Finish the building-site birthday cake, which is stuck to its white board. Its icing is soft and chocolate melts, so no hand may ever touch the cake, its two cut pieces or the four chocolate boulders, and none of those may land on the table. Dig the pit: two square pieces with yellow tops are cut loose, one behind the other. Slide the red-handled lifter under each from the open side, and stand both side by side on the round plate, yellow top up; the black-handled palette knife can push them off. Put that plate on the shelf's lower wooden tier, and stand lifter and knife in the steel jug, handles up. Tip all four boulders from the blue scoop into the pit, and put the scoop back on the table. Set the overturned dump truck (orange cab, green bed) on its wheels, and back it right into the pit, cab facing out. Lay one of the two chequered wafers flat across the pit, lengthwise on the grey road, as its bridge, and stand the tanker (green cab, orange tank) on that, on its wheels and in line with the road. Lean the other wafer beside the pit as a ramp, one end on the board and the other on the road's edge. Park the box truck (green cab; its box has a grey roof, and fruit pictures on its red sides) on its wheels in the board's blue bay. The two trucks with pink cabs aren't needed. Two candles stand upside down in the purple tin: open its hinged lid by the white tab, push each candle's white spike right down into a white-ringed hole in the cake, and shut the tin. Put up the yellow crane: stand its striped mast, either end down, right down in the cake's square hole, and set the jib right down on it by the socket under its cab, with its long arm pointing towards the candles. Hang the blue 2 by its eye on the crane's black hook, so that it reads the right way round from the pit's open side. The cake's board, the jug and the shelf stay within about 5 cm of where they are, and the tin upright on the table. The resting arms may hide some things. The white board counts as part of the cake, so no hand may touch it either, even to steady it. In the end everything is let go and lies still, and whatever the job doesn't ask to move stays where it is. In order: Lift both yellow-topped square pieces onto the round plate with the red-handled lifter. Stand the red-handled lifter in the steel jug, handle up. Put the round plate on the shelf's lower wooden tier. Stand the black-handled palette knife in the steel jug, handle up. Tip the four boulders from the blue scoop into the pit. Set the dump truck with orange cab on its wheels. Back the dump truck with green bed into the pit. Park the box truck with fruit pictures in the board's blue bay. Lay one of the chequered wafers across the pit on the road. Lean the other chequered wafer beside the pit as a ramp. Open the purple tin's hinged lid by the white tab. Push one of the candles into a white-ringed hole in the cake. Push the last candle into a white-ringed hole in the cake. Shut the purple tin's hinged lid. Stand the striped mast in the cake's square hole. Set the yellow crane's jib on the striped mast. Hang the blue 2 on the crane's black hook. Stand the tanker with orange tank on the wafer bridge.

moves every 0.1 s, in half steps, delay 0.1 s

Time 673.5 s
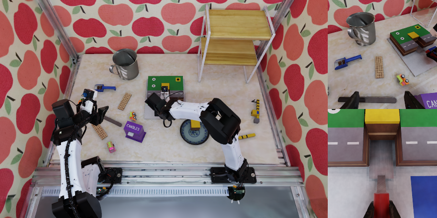C561 R499733380500580560600501499018 L430690359538548579590500457061

R500504496
R500504496
R500504496
R500504496
R500504496
R500504496
R500504496
R501504498
R499504497
R499504497
R501504498
R501504498
R499504497
R501504498
R501504498
R501500494505502499490
R502496492511502497490
R505488484512502496490
R510478480511502493490
R511460478509502494490
R512444479508502495490
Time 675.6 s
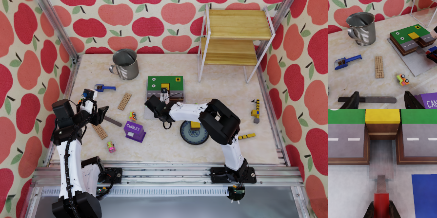C561 R498734379500579562600500500018 L430690359538548579590500457061

R511430481508502498490
R510420483512504500490
R505416480516502505490
R500412477518500509490
R504418474522492511490
